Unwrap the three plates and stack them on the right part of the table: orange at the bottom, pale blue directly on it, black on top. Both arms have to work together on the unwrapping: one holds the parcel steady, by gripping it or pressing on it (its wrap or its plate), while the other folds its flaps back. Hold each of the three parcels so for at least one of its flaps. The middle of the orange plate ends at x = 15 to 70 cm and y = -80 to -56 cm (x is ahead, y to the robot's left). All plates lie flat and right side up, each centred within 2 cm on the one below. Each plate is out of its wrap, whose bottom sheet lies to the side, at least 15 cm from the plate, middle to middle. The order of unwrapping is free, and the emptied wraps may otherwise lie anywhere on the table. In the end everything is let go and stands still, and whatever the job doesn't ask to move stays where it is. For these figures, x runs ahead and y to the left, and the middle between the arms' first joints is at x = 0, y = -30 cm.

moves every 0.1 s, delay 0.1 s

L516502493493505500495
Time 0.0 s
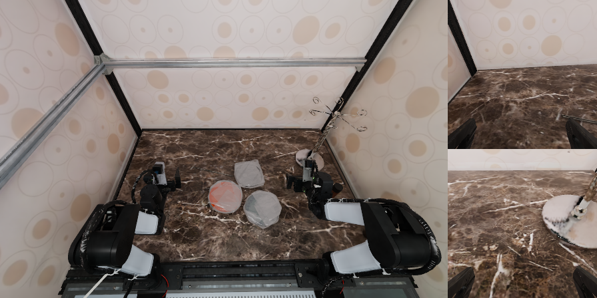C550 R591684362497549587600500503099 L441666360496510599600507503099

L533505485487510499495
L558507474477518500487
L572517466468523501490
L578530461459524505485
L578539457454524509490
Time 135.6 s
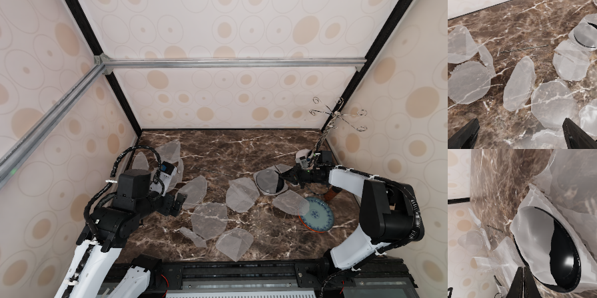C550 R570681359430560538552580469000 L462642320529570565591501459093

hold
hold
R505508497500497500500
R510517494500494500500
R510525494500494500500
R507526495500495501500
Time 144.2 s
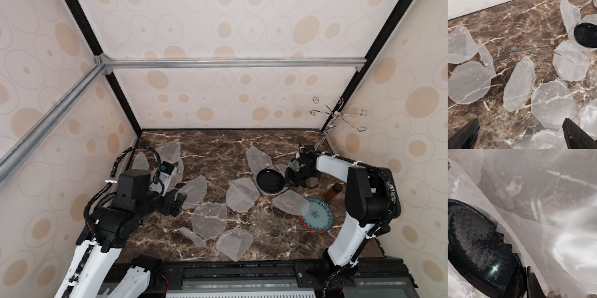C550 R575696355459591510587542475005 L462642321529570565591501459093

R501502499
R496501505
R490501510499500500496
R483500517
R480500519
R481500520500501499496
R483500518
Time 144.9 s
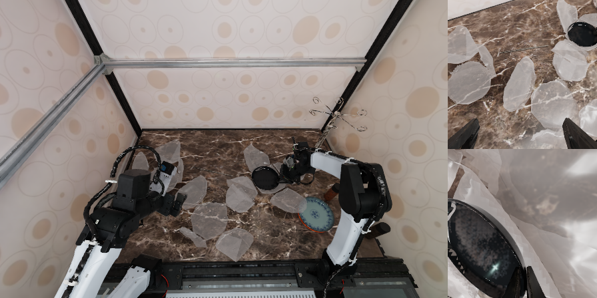C550 R568696361458590509587543477005 L462642321529570565591501459092

R491500512
R497500507
R501490505
R501480506
R501460506500501500496
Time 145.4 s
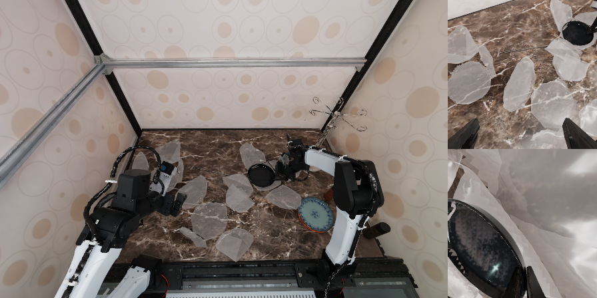C550 R565695364459591509588542476005 L462642321529570565591501459092

R500443505501501503496
R498435503502501505496
R498432500503501506496
R497443498503500506496
R496456498503500506496
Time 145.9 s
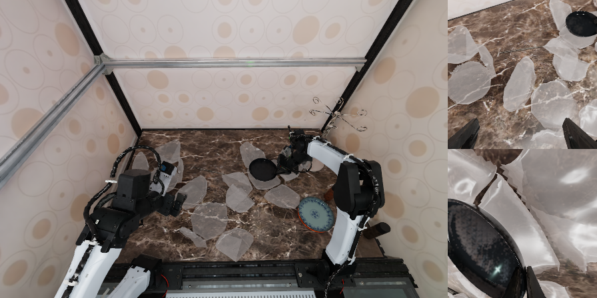C550 R566682366461592507588540475005 L462642321529570565591501459092

R496468498503500506496
R497474498503500505496
R496473501505501506496
R496473503506501506496
R497475504506501505496
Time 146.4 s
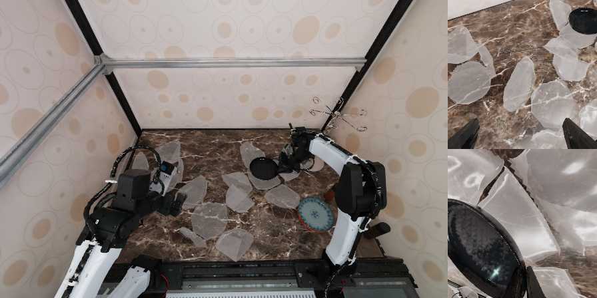C550 R565679364459591506588541474005 L462642321529570565591501459092

R498481504505500504496
R498491503502500502496
R499499502
R500503500
R500503500
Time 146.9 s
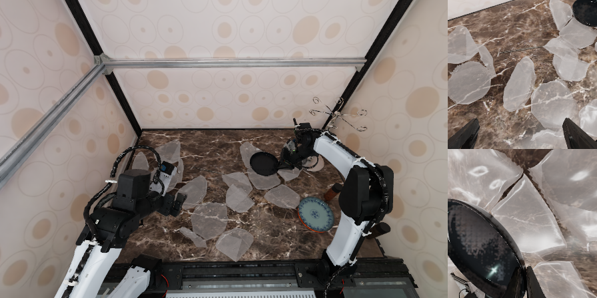C550 R565673365456589510586545476005 L462642321529570565591501459092

R500503500
R500503500
R500503501
R500503501
R500503501
R500504500
R501504500
R501504500
R509498491499502499496
R516491481500503499496
R531480463500507499496
R543466448501509500496
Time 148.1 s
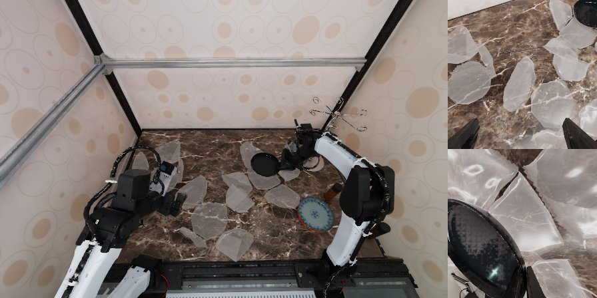C550 R568673361456589509585544472005 L462642321529570565591501459092

R551462440503511500496
R552468436503510499496
R551484430500509500496
R549494428498508500496
R548499427499507501496
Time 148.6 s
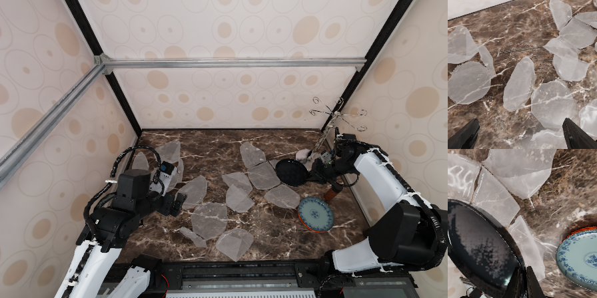C550 R593662338460589521578545456005 L462642321529570565591501459092

R546500428500506501496
R542505430500504501496
R537510433500503501496
R520526450
R507538466501495502496
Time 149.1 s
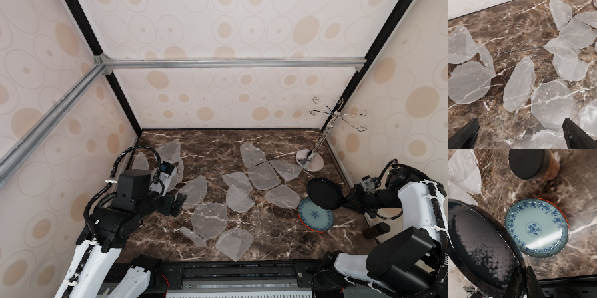C550 R616664314466590528567544441005 L462642321529570565591501459092

R494543484501492501496
R495542495503494499496
R499527501503496498496
R500515502503497498496
R501506502503498498496
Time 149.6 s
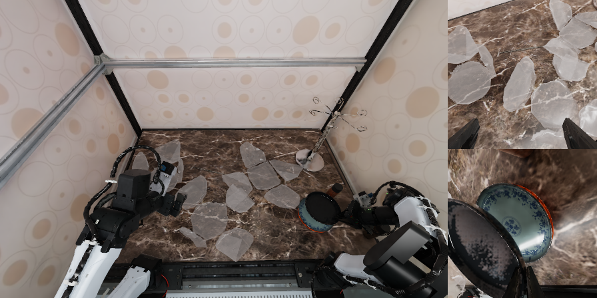C550 R614677310463589526570545444005 L462642321529570565591501459092

R498504499
R495504497
R493503496
R494502496
R497500498
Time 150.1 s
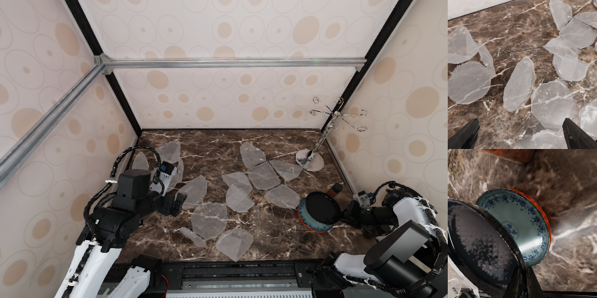C550 R614679310463589526571545445005 L462642321529570565591501459092

R498499499
R498498499
R498499500
hold
hold
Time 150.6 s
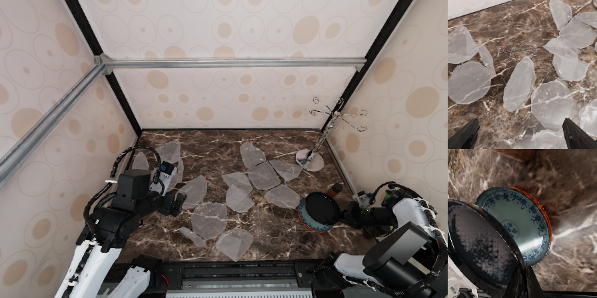C550 R614678310464589527571545446005 L462642321529570565591501459092

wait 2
R499509497
R499518494
R500523495
R505523499
R508521504
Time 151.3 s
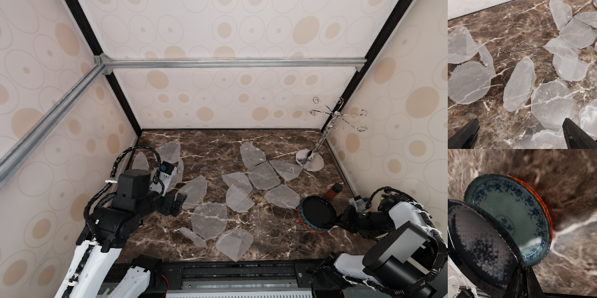C550 R612684307461589526570546445005 L462642321529570565591501459092

R509521506
R508521507
R508520507
R507514506
R506509505
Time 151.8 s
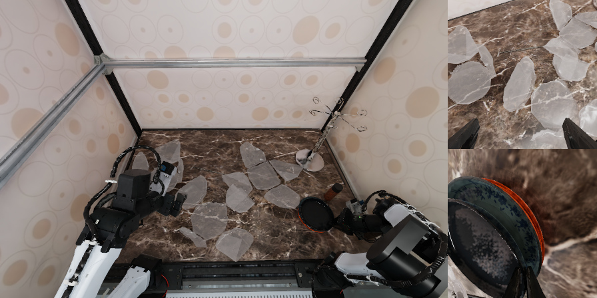C550 R613691308462589526570546446005 L462642321529570565591501459092

R506504505
R504504503
R501502503
R498501504
R496499505499500500514
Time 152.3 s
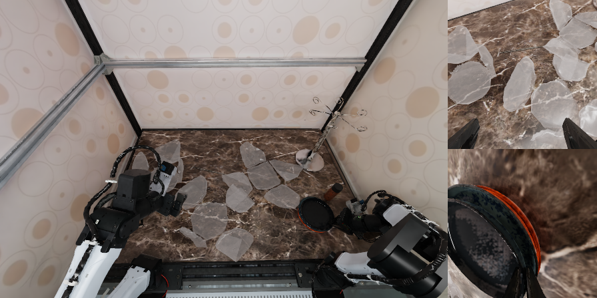C550 R614691309463589527571546446005 L462642321529570565591501459092

R495498506499500500512
R497498505499500500525
R500498503500501499516
R502498502500501499509
R503499501
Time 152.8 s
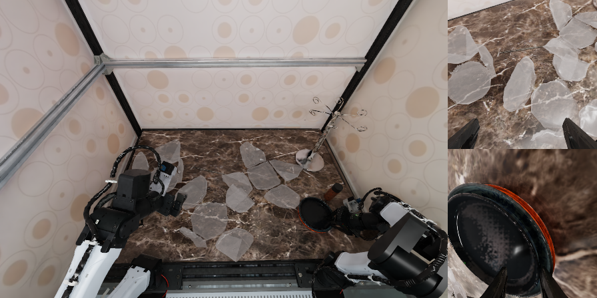C550 R612691310461588527570547447032 L462642321529570565591501459092

R503499501
R503499501
R507490498
R510481495
R513466493
R512457491
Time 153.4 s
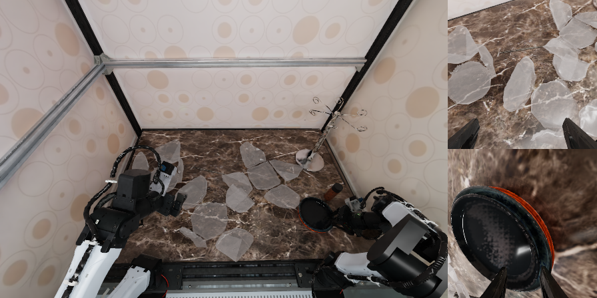C550 R614686311463588528570547446032 L462642321529570565591501459092

R507453490
R502454488497498501500
R497470487496498502500
R495485488495498502500
R494497489495498502500
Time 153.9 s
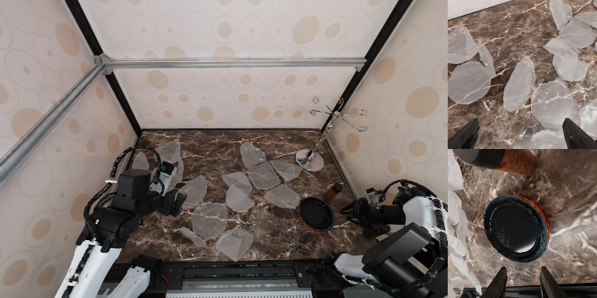C550 R617671310464589530571546447032 L462642321529570565591501459092

R497499493497498501500
R500500495
R501500496
R502500497
R502499498
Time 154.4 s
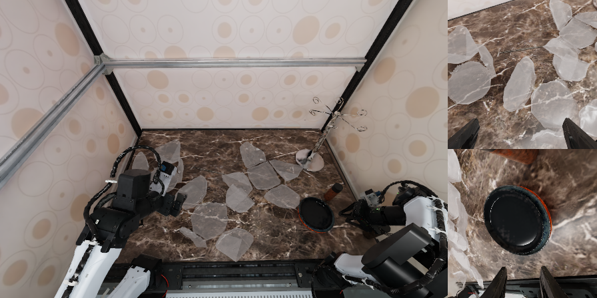C550 R616671308463589527571546446032 L462642321529570565591501459092

R502499500
hold
hold
hold
hold
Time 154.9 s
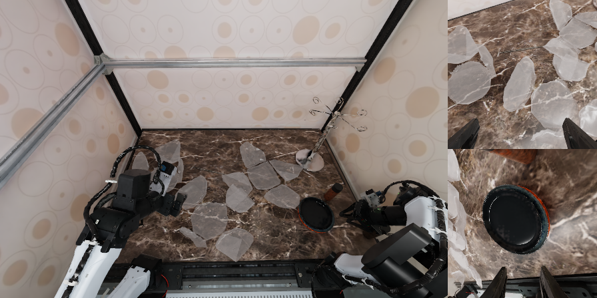C550 R616671308463589527571546447032 L462642321529570565591501459092

hold
hold
hold
hold
hold
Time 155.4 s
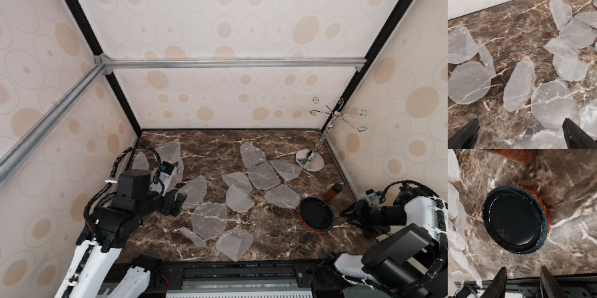C550 R616671308463589527571546447032 L462642321529570565591501459092

hold
hold
hold
hold
hold
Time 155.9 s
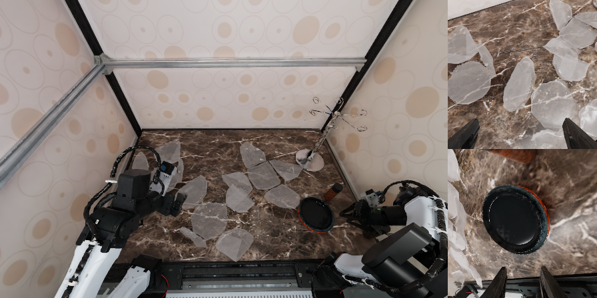C550 R616671308463589527571546447032 L462642321529570565591501459092

done
